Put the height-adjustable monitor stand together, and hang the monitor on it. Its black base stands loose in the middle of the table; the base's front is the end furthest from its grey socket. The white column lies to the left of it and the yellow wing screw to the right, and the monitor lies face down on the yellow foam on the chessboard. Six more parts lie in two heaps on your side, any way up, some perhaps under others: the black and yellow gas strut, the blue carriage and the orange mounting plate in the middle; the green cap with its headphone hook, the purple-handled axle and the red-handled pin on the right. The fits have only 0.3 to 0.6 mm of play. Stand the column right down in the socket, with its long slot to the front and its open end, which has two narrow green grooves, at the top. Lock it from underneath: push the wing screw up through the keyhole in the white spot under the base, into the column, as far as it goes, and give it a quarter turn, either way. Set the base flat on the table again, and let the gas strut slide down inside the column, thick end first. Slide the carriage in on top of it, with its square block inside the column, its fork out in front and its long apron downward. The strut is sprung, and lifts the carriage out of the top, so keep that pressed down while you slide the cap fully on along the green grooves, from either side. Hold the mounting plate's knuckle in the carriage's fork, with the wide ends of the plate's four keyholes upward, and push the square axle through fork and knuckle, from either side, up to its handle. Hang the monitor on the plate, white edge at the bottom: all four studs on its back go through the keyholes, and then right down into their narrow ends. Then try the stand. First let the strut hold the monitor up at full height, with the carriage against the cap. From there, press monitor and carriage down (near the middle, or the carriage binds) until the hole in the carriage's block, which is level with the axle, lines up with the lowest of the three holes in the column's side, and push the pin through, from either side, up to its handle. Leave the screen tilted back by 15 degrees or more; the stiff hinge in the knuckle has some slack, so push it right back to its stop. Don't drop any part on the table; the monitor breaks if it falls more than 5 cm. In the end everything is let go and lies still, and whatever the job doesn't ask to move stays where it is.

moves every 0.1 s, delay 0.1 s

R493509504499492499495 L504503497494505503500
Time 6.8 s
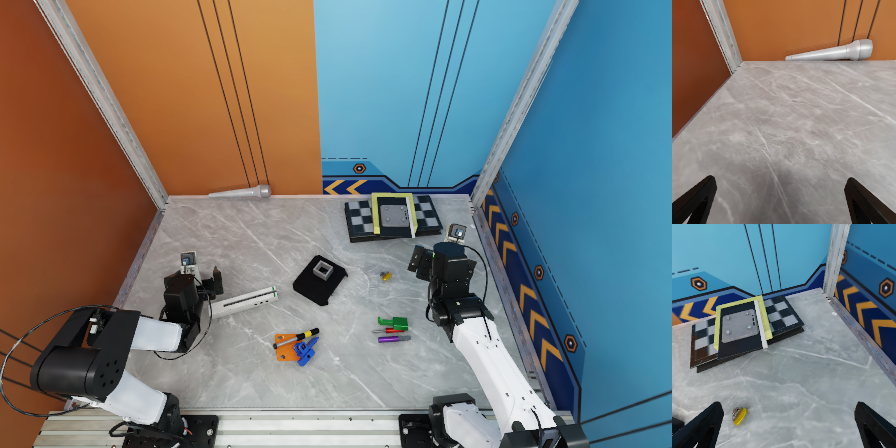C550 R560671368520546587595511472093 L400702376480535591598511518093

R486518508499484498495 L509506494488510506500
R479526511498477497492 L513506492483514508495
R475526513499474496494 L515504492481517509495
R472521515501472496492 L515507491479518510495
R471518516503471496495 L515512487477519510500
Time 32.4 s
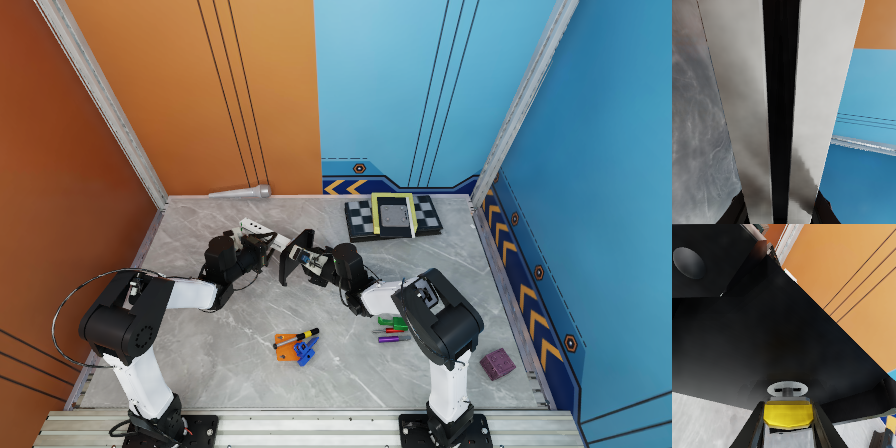C550 R475692380427527563546450574031 L455691396557521580511402518034

R494501505 L502501499
R494501505 L503501498
R496501503 L505501497
R497500502 L506501497
R498500501 L507501496500503499490
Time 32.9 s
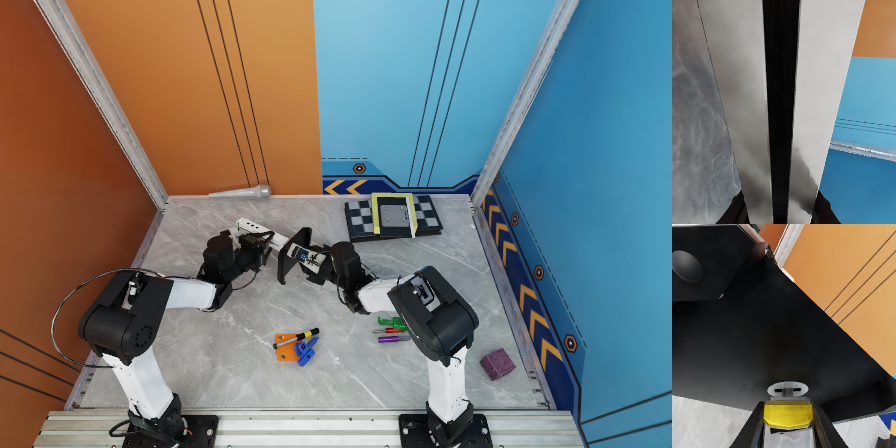C550 R473692382427526563546451574031 L453691396554522581511402519034

R498500501 L507501496500503499490
R498500501 L507501496500503499490
R498500501 L506501496
R498500501 L506501496
R500500500 L506499496
R500500500 L506498497
L506498496
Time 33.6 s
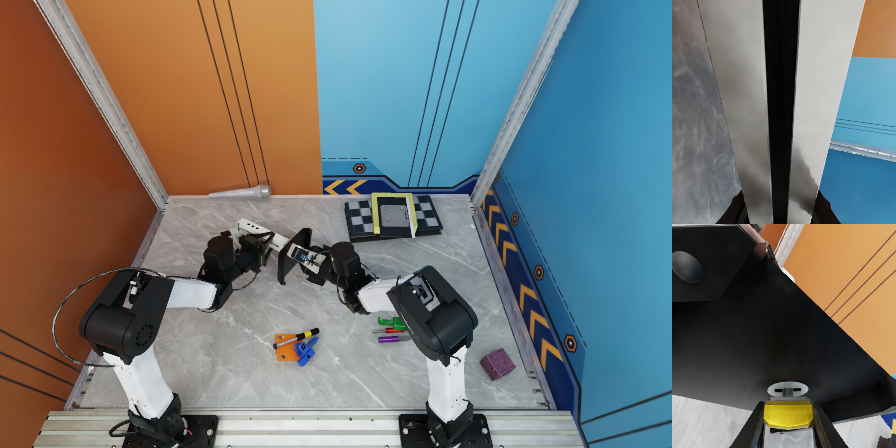C550 R473693382427527563546451574031 L453692396554522581511403519034

L506498496
R499498501 L506498496
R497495502503500500490 L506498497
R495496504 L506498497
R492497505 L506498497
R490496505 L506498496500503499490
R489495505 L507497495500504499490
R493495503 L505498497
R494495502 L506498496500503499490
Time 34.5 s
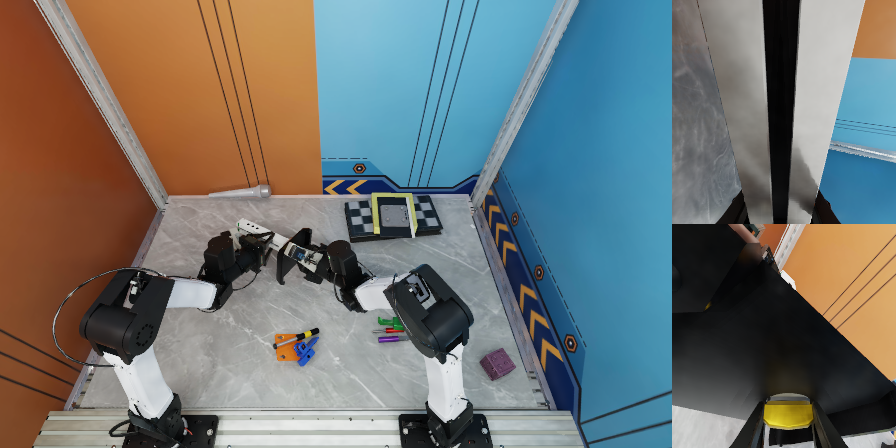C550 R471693383427526563546451574031 L453692397554522581511403519034

R495495501 L507498496500503499490
R496495501 L508498495500503499490
R496495501 L508498495500504499490
R496495501 L508498495500504499490
R496495501 L508498495500504499490
R496495501 L508498495500504499490
R496495501 L508498495500504499490
R497497500495498504490 L508498495500504499490
R498499498488497507490 L508498495500504499490
R499499498481496510490 L508498495500504499490
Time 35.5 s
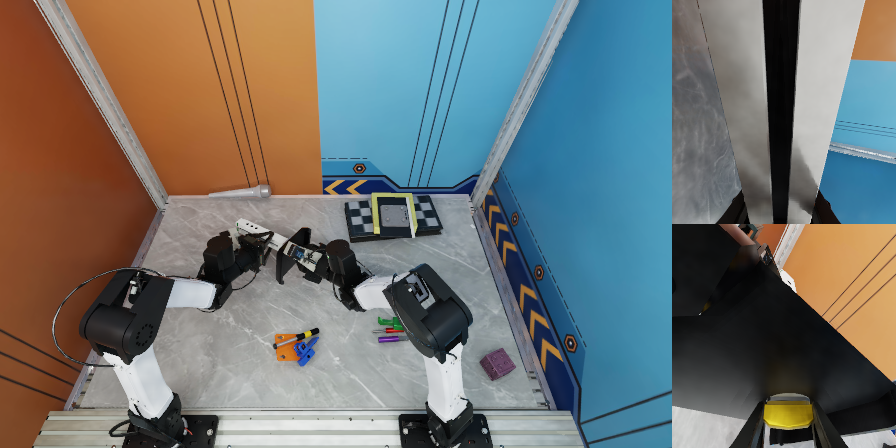C550 R471693383427527562546453575031 L452692397553522582511403519034

R499500496477496513490 L509498495500504499490
R499500496475497514490 L509498495500504499490
R499500495474497514490 L509498495500504499490
R499500495474497514490 L509498495500504499490
R499500494474497514490 L508498495500504499490
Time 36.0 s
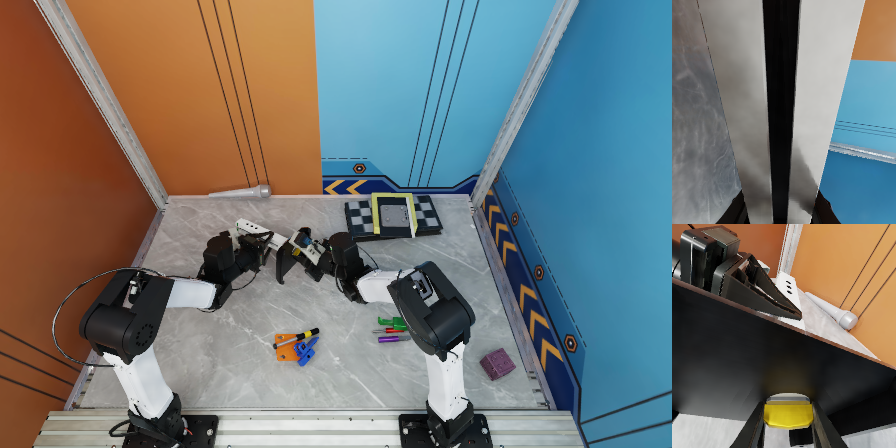C550 R471693383421531553549481585031 L452692397553522582511403519034

R498499494474497515490 L508498495500504499490
R498499494474497515490 L507498496500503499490
R497498495474497515490 L507498496500503499490
R497498495475497514490 L506498496
R497497495475497514490 L506498496
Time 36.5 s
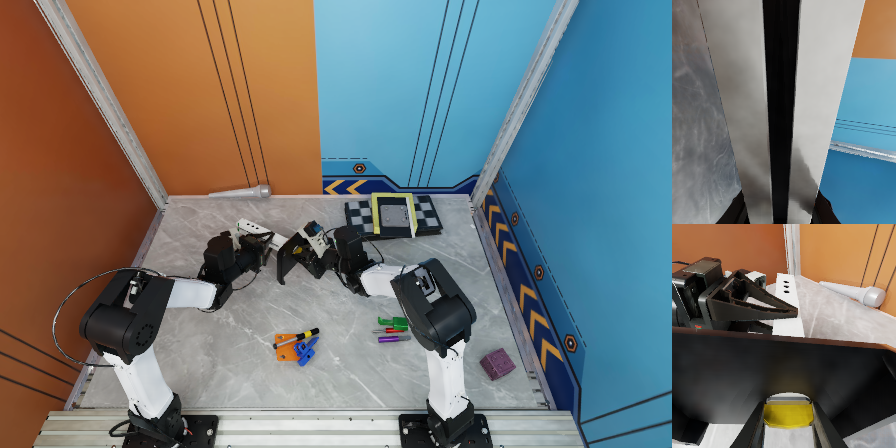C550 R471692382415531543549516586031 L453692397554522581511402519034

R497497496476497514490 L506498496
R497496496476497514490 L506498496
R498496496477497514490 L506498496
R498495496477498514490 L506498496
R498495497478498514490 L506498496
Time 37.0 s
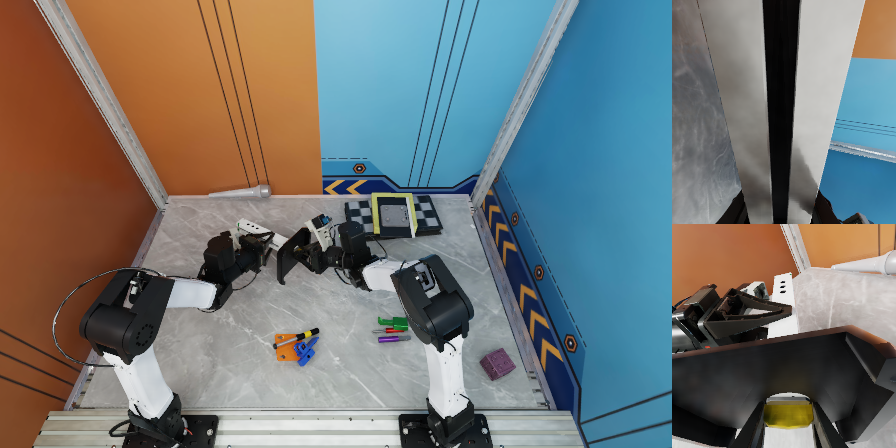C550 R471691382410529533543548576031 L453692397554522581511403520034

R498495498479498514490 L505498497
R498495498480498513490 L505498497
R498496499481498513490 L505498497
R499496499481498512490 L505498497
R499497499481498512490 L505498497
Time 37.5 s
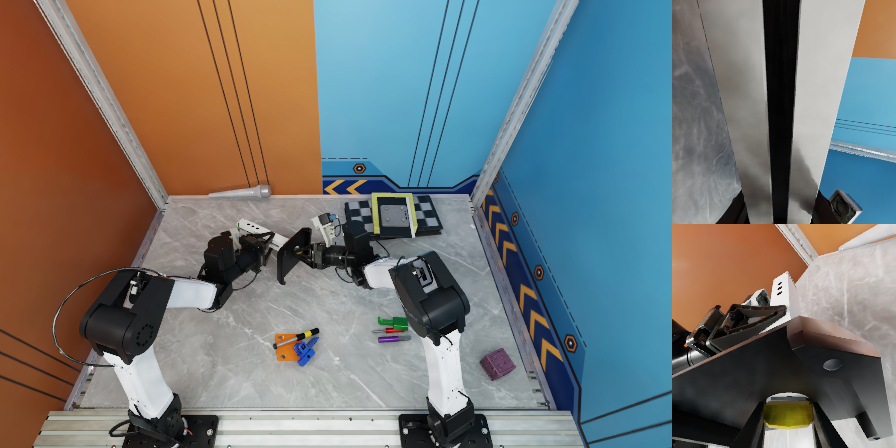C550 R471691382406523526535571562031 L453692396554522581511403520034

R499498499481499512490 L505498497
R499499500487499509490 L505498497
R499499500493500505490 L505498497
R499499499497500502490 L505498497
L505498497
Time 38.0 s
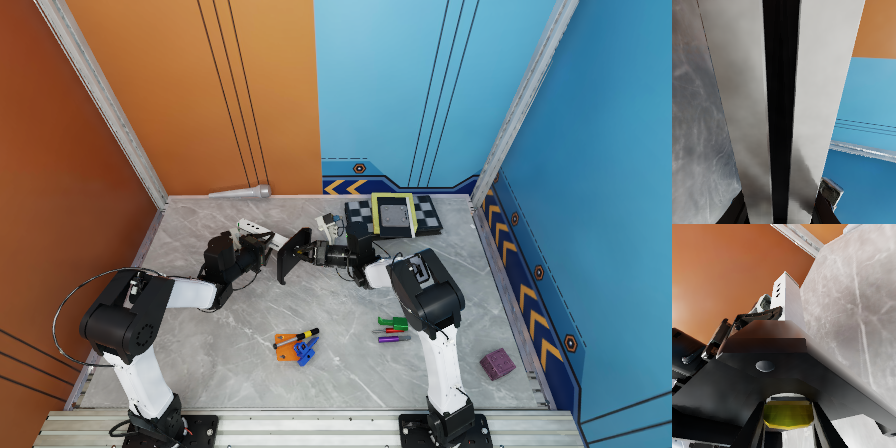C550 R471690382404516521524586544031 L453692396554522581511403520034

L505498497
L505498497
L505498497
L505498497
R500499498 L505498497
R502499498 L505498497
R502499498502499501507 L505498497
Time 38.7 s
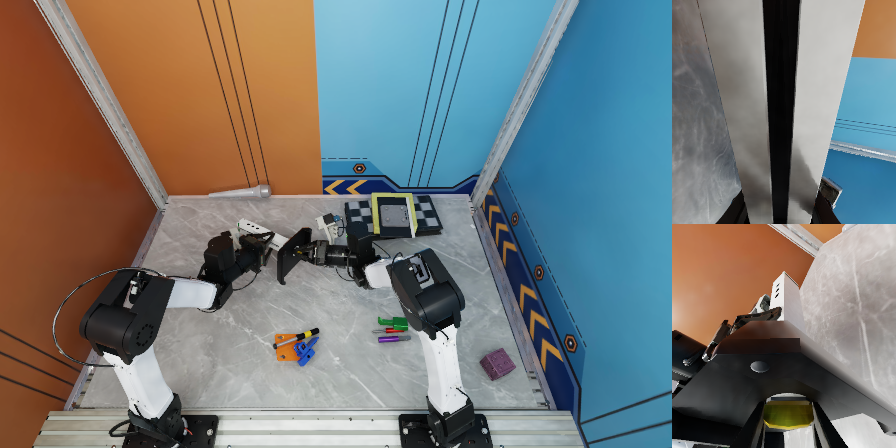C550 R471690382404516521524587543031 L453692396554522581511403520034

R502499498 L505498497
R502499498503500501514 L505498497
R501499498503500500510 L504498497
R505500496503500500512 L504498497
R509502494502501499505 L505498497
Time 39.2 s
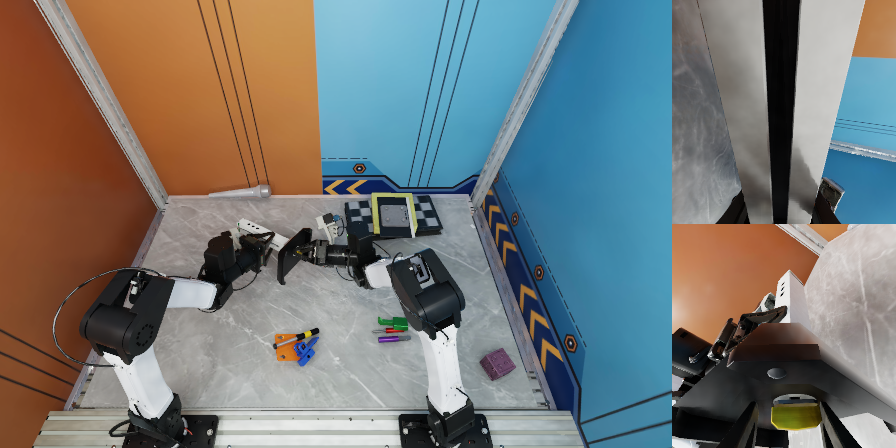C550 R471689382403515519522587544043 L453692396554522581511402519034

R515502490502501499505 L505498497
R520503488 L504498497
R520498488 L501498499
R518492490504501500500 L495498502
R517490492505501500500 L490498505500496500490
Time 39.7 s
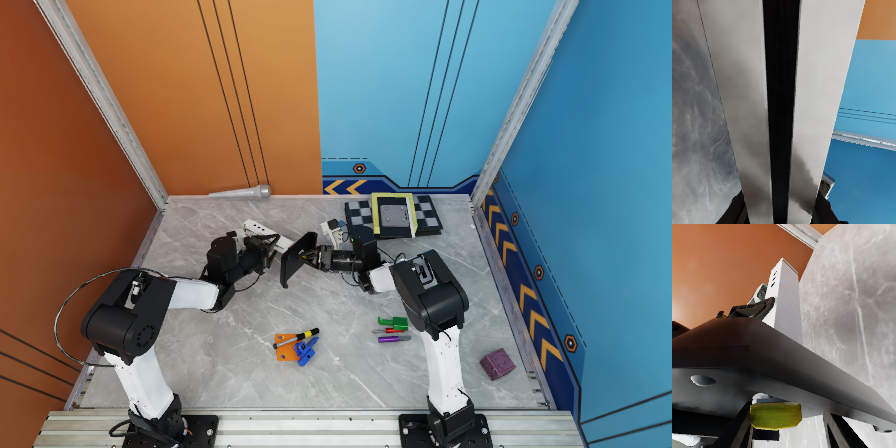C550 R475692379403516519523588541048 L457692394560522577511402519034

R516491493506501500500 L488499506500494500490
R516492493505501500500 L486499507501493501490
R517492493505501500500 L486499508501493501490
R518493492504500500500 L486499508501493502490
R516493492504500500500 L488499507501493502490
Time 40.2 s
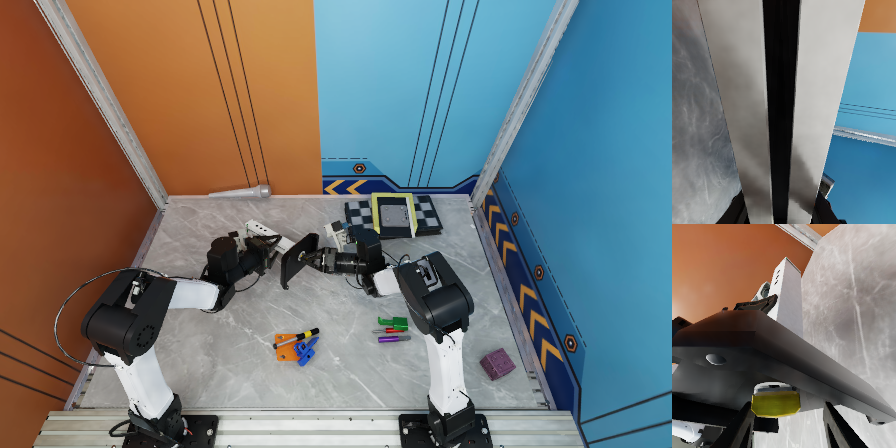C550 R478692377403516520523588542048 L458692394562522576511402519034

R513493493504500500500 L490499506501494501490
R510492493504499500500 L492499504501496501490
R509492494504499500500 L495499502
R509492494504499500500 L498499500
R509492494504500500500
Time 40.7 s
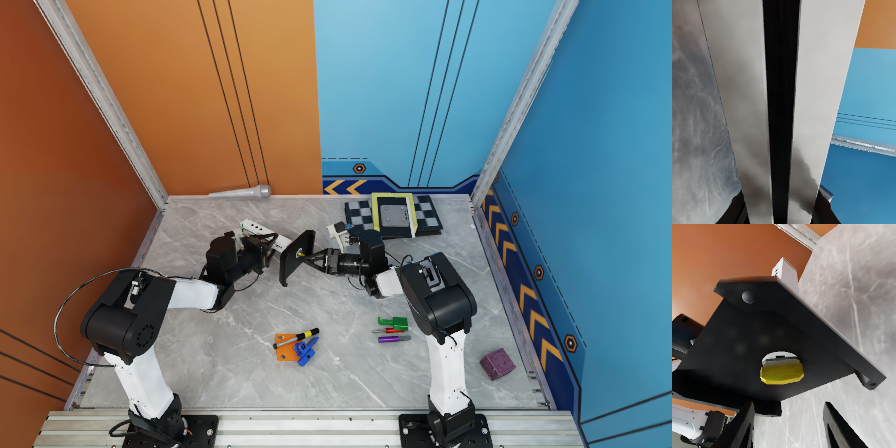C550 R479692377403516520523588542048 L455692395557522579511402519034

R507493496504500500500 L501499498
R504497497 L501498498
L502499498
R501502499 L502499499
L501499499
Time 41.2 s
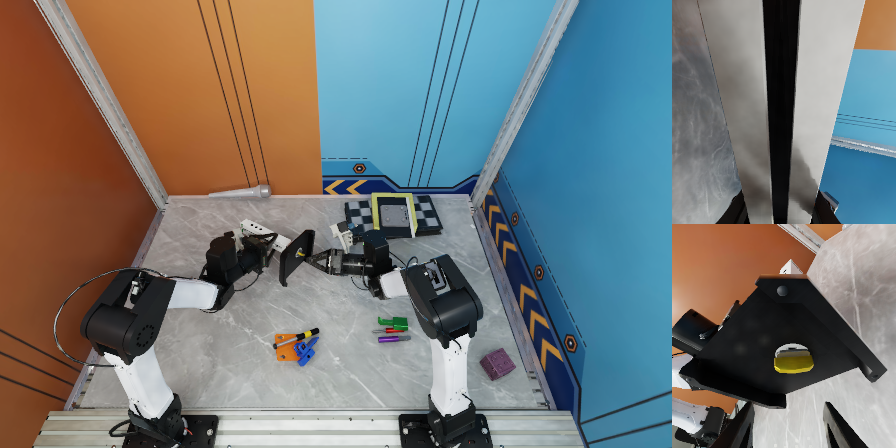C550 R481690375403515521523586545048 L455692395557522579511402519034

L501499499
L501499499
R502505487503498493500 L503497499505502506490
R504510474507496486500 L506496499510503513490
R506513463509495480500 L507495500514503518490
R507517460511495477500 L506493501517503520490
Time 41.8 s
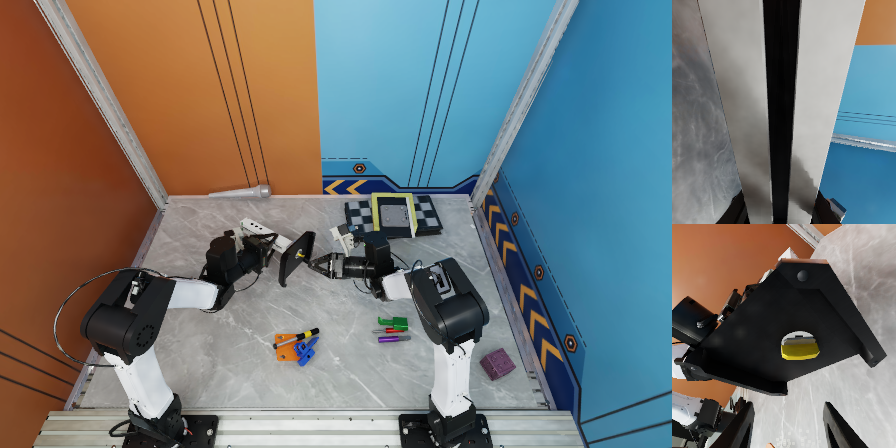C550 R483690371404520520528582550048 L455692395556522580517403515034

R506524457510495475505 L508492501518503521490
R508531456509495473505 L509491501519502522490
R510533457508496471500 L509491501520502523490
R512531459509496471500 L510492501520501523490
R514529459509496470500 L510492500520501523490
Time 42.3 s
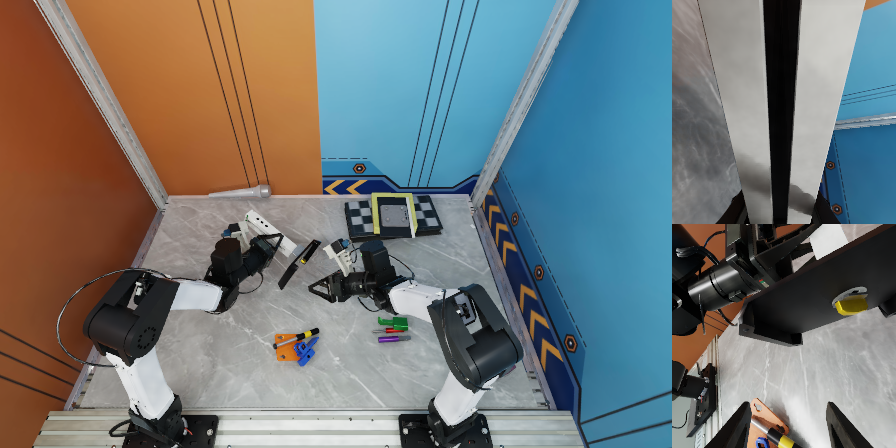C550 R485692357410539519541565564053 L458691395556521580538408497034

R516529459509497470500 L510493500520500523490
R517528460508497471505 L510496499520500522490
R518527460508498471505 L511498498519500522490
R518526462508498471500 L511501497519500522490
R519524462509499471500 L512505496518500522490
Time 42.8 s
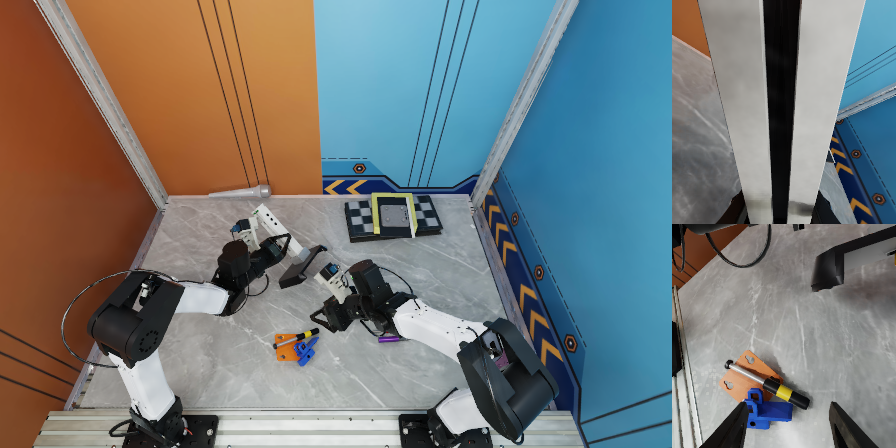C550 R487697339425562522552536577057 L463687394555515582561425473034

R520523463509499472500 L513509495517500523490
R522522464510500472500 L514512495516499523490
R519520464510499473505 L514515495516499523490
R516518463510498475505 L513516494517498523490
R512514475506499482500 L513517494517498523490
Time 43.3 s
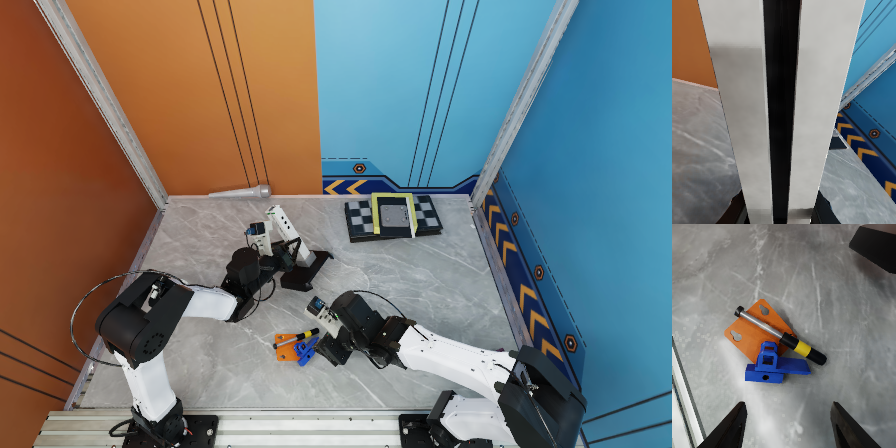C550 R489700322441576527552510585060 L470686390557511582574448456034

R510511487502501489500 L513517494518498523490
R509509498500503494500 L514517494518498523490
R508507500499503495500 L514517493519498523490
R507507500498503496500 L514519492518498523490
R506506499499503496500 L514521492517498522490
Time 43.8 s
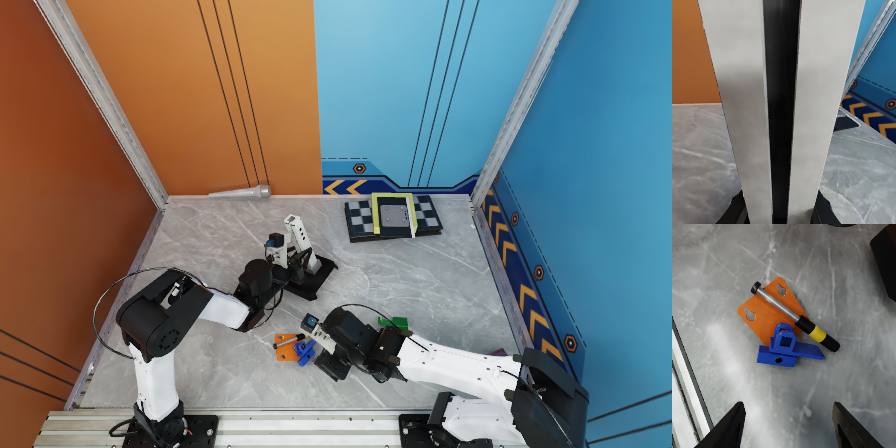C550 R490701317446580528549502587061 L478690386557508581581476446034

R506506499499503496500 L508518495513497517490
R506506499499503496500 L504518497510497514490
R505505499498502497500 L502517498508497511490
R503504499498502498500 L500515500507497508490
R502503499 L499517500504497506490
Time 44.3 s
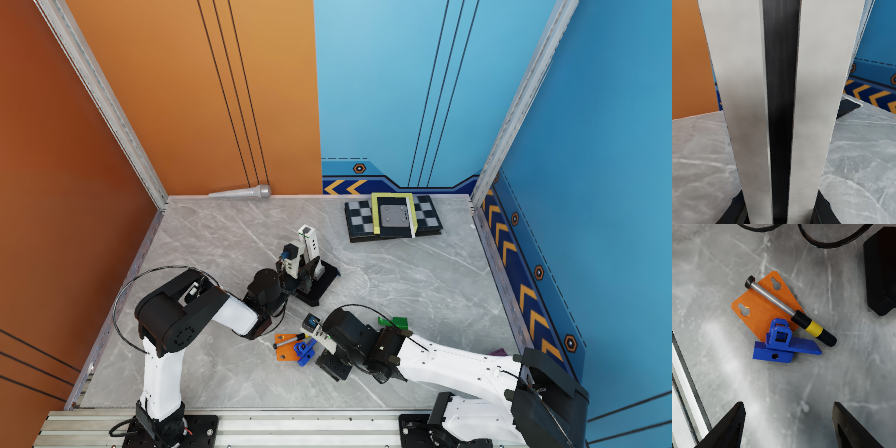C550 R491702318449581529550501586061 L482694384558507581581493442034

R500502500 L499519500502498505490
L498516500502497505490
L498516500502497505490
L498517500502497505490
L498518500502498505490
